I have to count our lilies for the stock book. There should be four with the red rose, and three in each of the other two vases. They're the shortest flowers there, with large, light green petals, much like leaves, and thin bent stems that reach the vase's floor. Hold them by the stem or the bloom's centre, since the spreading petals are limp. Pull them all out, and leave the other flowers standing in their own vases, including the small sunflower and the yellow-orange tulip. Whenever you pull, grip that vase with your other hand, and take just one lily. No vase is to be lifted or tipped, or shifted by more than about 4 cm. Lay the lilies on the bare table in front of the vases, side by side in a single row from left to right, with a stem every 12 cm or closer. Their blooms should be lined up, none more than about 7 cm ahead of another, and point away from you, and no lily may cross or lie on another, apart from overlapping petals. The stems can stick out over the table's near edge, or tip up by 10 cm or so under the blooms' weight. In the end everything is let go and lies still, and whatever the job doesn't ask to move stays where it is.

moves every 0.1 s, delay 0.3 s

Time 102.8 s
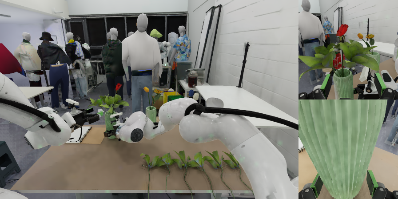C519 R433640494445535576581501559083e549578388 L427591465560493580580500440082e383520322

R497500501500500500460
R498500500500500500460
R499500500501500500460
R499500500501500499460
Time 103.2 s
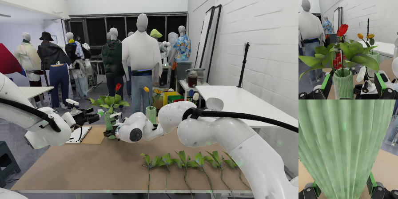C519 R432641496445535576581501559077e548582388 L427591465560493580580500440082e383520322

R499500500500500499460
hold
hold
hold
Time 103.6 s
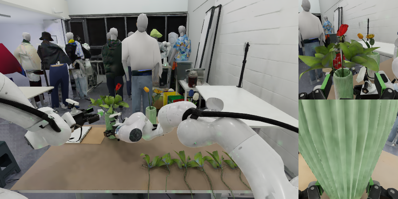C519 R431641496445535576581500559073e548583388 L427591465560493580580500440082e383520322

hold
L509498511
L518496522
L522497529
L519499527
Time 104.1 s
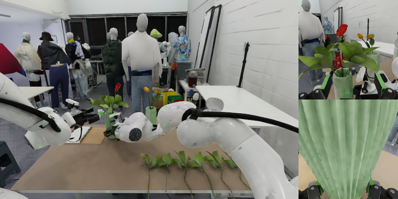C519 R431641496445535576581500559073e548583388 L427590465560493580580500440082e383520323

L513498520
L513498517
L507499510500499500460
L502500504500499500460
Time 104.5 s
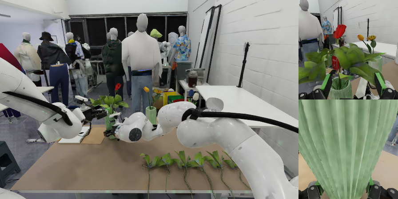C519 R431641496445535576581500559073e548583388 L435589476560493579580500439082e386520332

L500499500501500500460
L500499500501500500460
L500499500500500500460
L500500501500500500460
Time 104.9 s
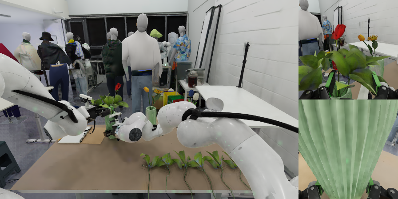C519 R431641496445535576581500559073e548583388 L438589479560494580580500440066e388520335

L499485500500500500460
L497470499500500500460
L495455494
L495452490e500499464
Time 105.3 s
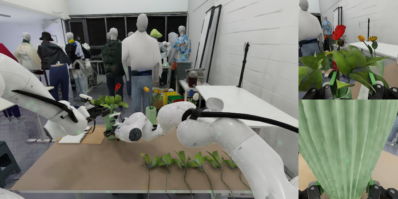C519 R431641496445535576581500559073e548583388 L438588480560493580580500440059e388520334

L496450488e502500464
L496450488
L496448488
L496449488
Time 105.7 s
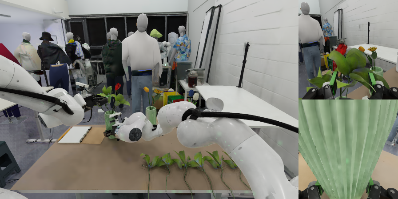C519 R431641496445535576581500559073e548583388 L436570477560493580580500440059e386520324

L496449489
L496449489
L498471493
L500494498
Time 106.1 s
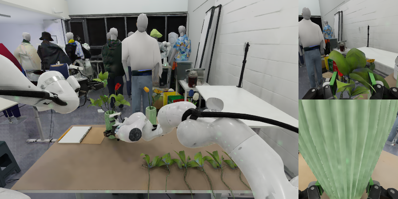C519 R431641496445535576581500559073e548583388 L434548473560493580580500440059e385521312

L502507501
hold
L499497499
hold
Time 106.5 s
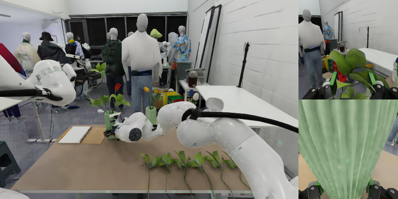C519 R431641496445535576581500559073e548583388 L434538471560494580580500440059e384522308

hold
hold
hold
hold
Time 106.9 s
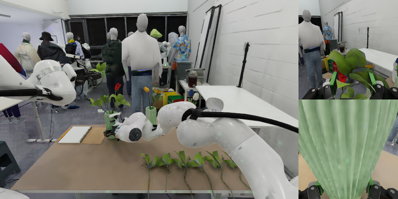C519 R431641496445535576581500559073e548583388 L434538471560494580580500440059e383522307

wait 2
L504498490493503502490
L508496480486506503490
L508494474482508505490
L507497476482508505490
L507506479481508505490
L508507478482507504490
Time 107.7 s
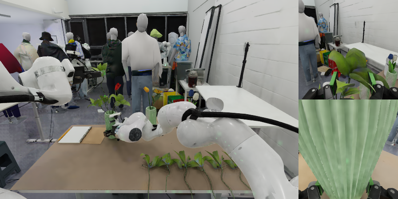C519 R431641496445535576581500559073e548583388 L436536465565505576576494436059e381523304

L506514478482507505490
L507519479482507505490
L506524481482507505490
L506526482483507505490
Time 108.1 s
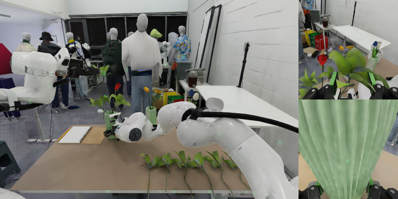C519 R431641496445535576581500559073e548583388 L440538455572527564569481430058e379525299

L506527482483507505490
L506527483483507504490
L505527483483507504490
L505528483483507505490
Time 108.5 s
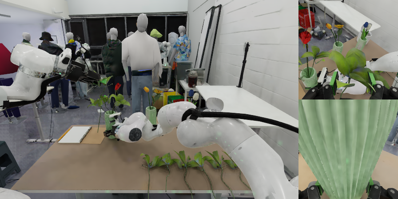C519 R431641496445535576581500559073e548583388 L443549446576546545562467429058e382525298

L505529485483504505490
L505530486484502504490
L503522491490501503490e498498508
L503522492491499503490e498499505
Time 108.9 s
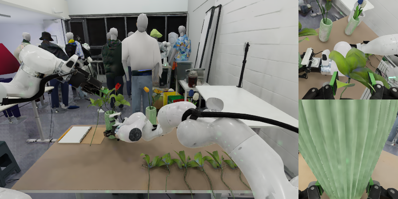C519 R431641496445535576581500559073e548583388 L446561438577560524557453433058e383523302

L504527491489497503490
L505531491489497503490
L504530493490496503490
L503531493490494503490
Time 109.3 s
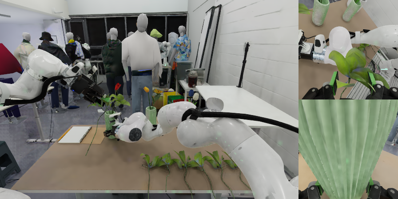C519 R431641496445535576581500559073e548583388 L448571433574566512559444442058e383522306

L504535492490494503490
L503521497494496502490
L503520497494496502490
L503526495491494503490
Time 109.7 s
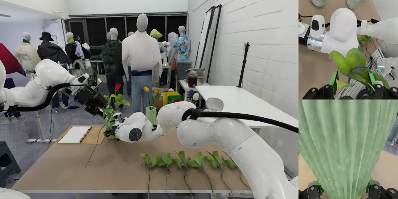C519 R431641496445535576581500559073e548583388 L450585428572570506564438455058e384522307

L505537492489494504490
L503522498494496502490
L503520497494496502490
L503527494491494502490
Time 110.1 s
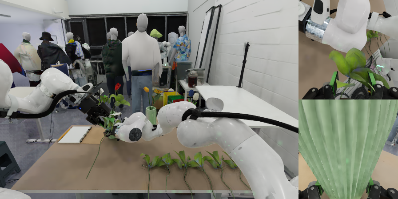C519 R431641496445535576581500559073e548583388 L452596425569572502569435467058e385521309

L505537492490494503490
L503522498495496502490
L503520498495496502490
L503527497492495502490
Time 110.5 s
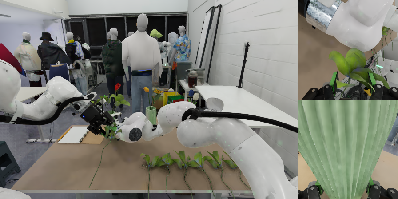C519 R431641496445535576581500559073e548583388 L453607422567574497572434480058e387521312

L504538496491495503490
L503536499492495502490
L503533498493495502490
L502532498494496502490
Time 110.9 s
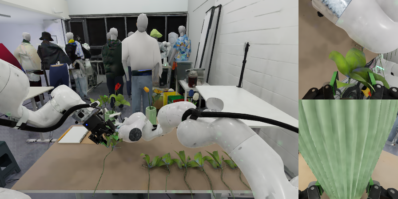C519 R431641496445535576581500559073e548583388 L454618420565575493575434491058e388520317

L502528501497498502490
L501521503
L500517502499499500490
L500514501
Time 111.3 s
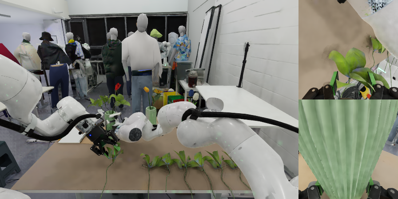C519 R431641496445535576581500559073e548583388 L455632418564576489577436502058e391520326

L500511502
L501509502
L501506502499499501490
L500506502
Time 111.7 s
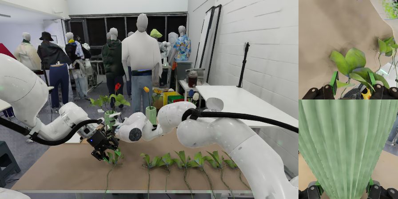C519 R431641496445535576581500559073e548583388 L455639418564576489577436503058e392520331

L500507502
L500509501
L500508501
L500504502501500500519
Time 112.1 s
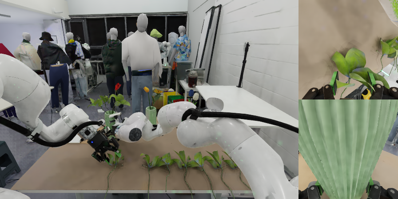C519 R431641496445535576581500559073e548583388 L455641419564576489577436504058e392520333

L500502502501500500519
L500502501500499500519
L500502501500499501513
L500501501500500501505
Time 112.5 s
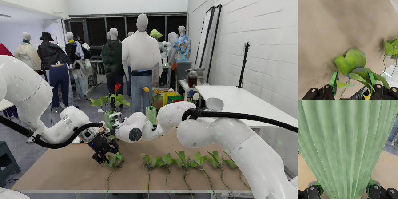C519 R431641496445535576581500559073e548583388 L455644419564576489577436503061e393520335

hold
hold
hold
hold
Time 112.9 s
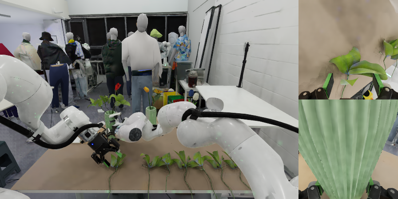C519 R431641496445535576581500559073e548583388 L456644419563577489577437503077e393520335

hold
hold
hold
hold
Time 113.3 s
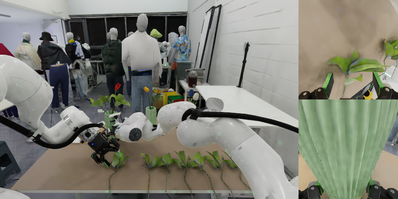C519 R431641496445535576581500559073e548583388 L455644419563577489577437504077e393520335

hold
hold
hold
hold
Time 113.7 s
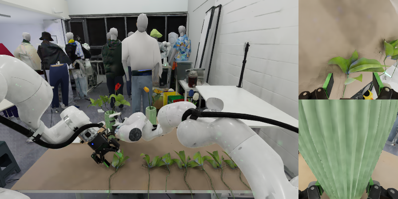C519 R431641496445535576581500559073e548583388 L455644419563577489577437504077e393520335

hold
hold
hold
hold
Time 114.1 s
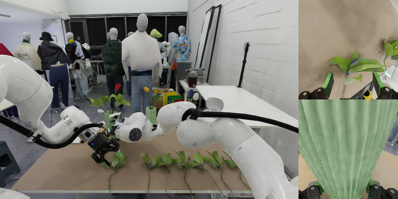C519 R431641496445535576581500559073e548583388 L455644419563577489577437504077e393520335

L493480502
L487460504501499500500
L485451509505498502506
L490460510508497504506
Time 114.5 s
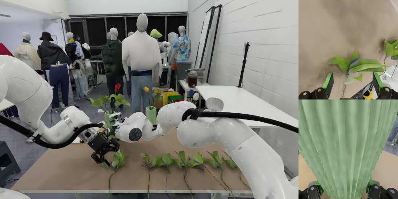C519 R431641496445535576581500559073e548583388 L455643419563577489577437504077e392520333

L497470514511496506500
L497470518514496507500
L498470520515495507500
L499473521516494508500
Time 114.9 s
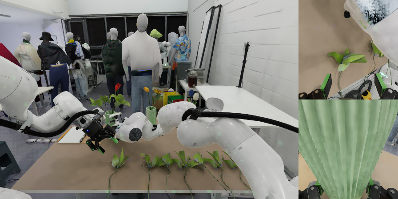C519 R431641496445535576581500559073e548583388 L450625424560580498580440501083e390520321

L500475522517494508500
L501474521517494508500
L499474522516495508500
L499475523516495508500
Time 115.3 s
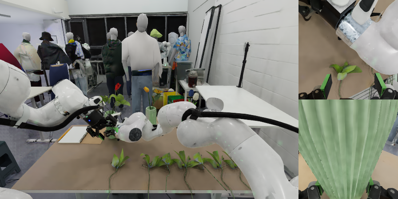C519 R431641496445535576581500559073e548583388 L450613433551583521586449494083e390521311

L500477523516494508500
L500478522517494508500
L500480522517494508500
L499481522517494508500
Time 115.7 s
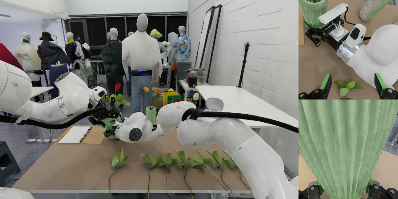C519 R431641496445535576581500559073e548583388 L450602443539580545592462489083e393522306

L499482523517494508500
L500482523517494508500
L499483524517494508500
L500482524517494508500
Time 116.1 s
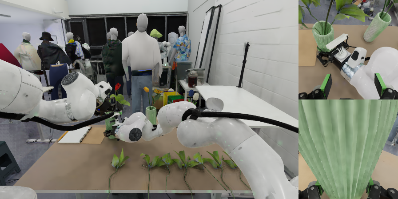C519 R431641496445535576581500559073e548583388 L451593453526570567596476488083e401523305

L500485526516494507500
L500490525514494506500
L499494519510496504500
L500498515507498503500
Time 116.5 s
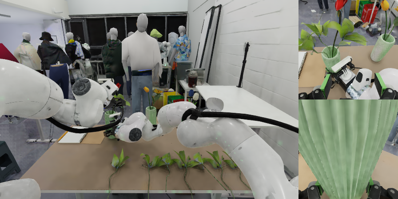C519 R431641496445535576581500559073e548583388 L451585463513553584599489492083e414526307

L501499513505499502500
L499501514505498502500
L500500511504498502500
L501500507503499502500
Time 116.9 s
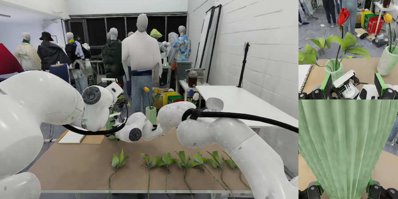C519 R431641496445535576581500559073e548583388 L451584471506542590600496495083e427531311

L500499507503499501500
L499499507503499501500
L500500507504499501500
L501500506503499501500
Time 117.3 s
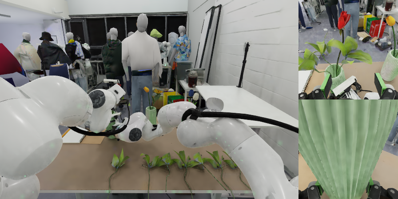C519 R431641496445535576581500559073e548583388 L451584476503538592600498497083e433534315

L499500504
L499498502
L500498499
hold
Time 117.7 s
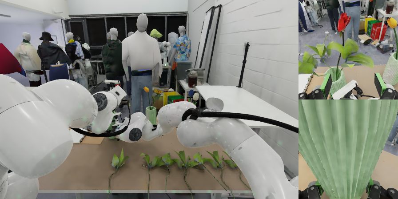C519 R431641496445535576581500559073e548583388 L451585479502535594600500498083e436535318

hold
hold
hold
hold
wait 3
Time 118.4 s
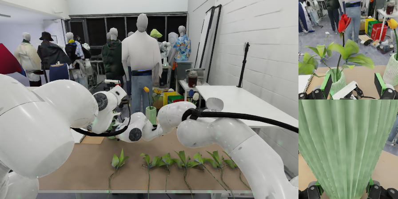C519 R431641496445535576581500559073e548583388 L451584479502535594600500498083e437536318

L500504514
L501509529
L501511537
L502509534
L504508525
L504507523
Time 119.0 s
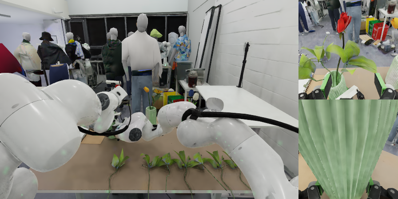C519 R431641496445535576581500559073e548583388 L450587485501535594600501499083e438537324

L501504514501501500460
L501501506501501500460
L502500500501500499460
L502500501500500499460
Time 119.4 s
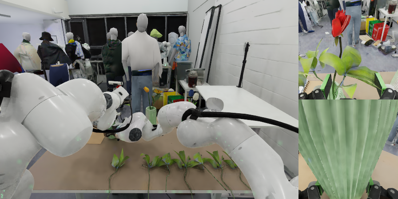C519 R431641496445535576581500559073e548583388 L451590495501535594600501499081e440538335

L500500502500500500460
L500500502500500500460
L500486500500500500460
L500471497500500500460
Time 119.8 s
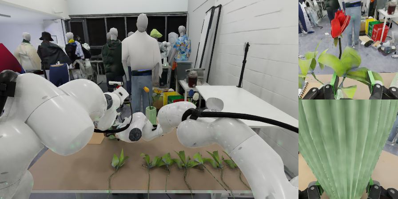C519 R431641496445535576581500559073e548583388 L451590496501534594600500498057e440539336

L502456493
L505453491
L508450494
L510449496
